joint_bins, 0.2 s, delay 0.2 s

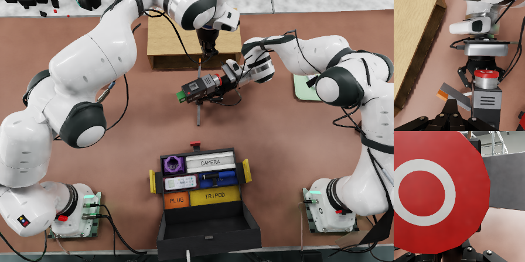R joints 17 53 13 -96 81 101 -147, 427 2 110, -45 89 -6, 89 45 0, 27. L joints -48 43 -3 -53 4 95 13, 510 -25 300, 2 2 -100, -89 -45 -3, 0. Camera -57 17 1048, 33 0 -94, -2 -100 0

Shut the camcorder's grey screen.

128 128 128 128 128 128 128 1 128 128 129 127 127 129 128 1
